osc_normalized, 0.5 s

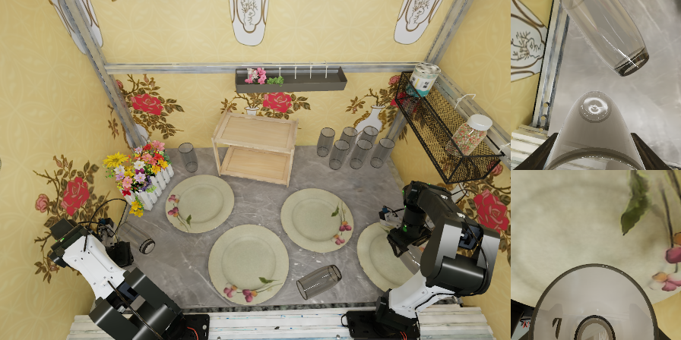R 199 -425 71, -27 -13 -95, 39 -92 2, 64. L 160 474 124, 23 5 -97, 28 -96 1, 64. Camera -125 61 887, 64 0 -77, -2 -100 -1

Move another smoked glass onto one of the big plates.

[-0.007, 0.000, -0.011, -0.001, 0.009, 0.007, 0.49, 0.001, -0.004, -0.010, -0.005, 0.004, 0.000, 0.49]
